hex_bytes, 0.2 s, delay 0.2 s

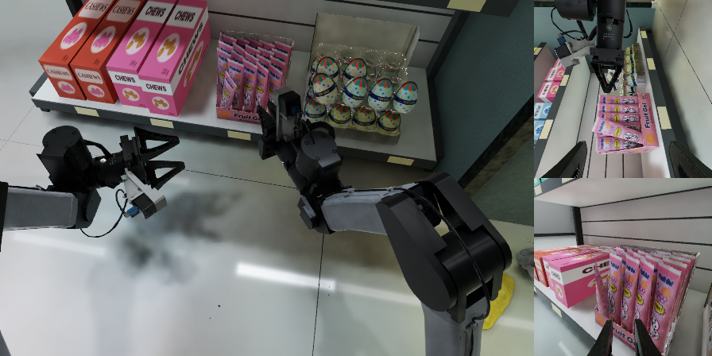R 17 518 514, -45 -9 89, 89 -1 45, 21. L -155 557 425, 94 3 35, -3 100 -2, 76. Camera 641, 3 83 56, 100 -4 0

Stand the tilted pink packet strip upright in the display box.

8257C785287081A7F0C788008008008008008002D7
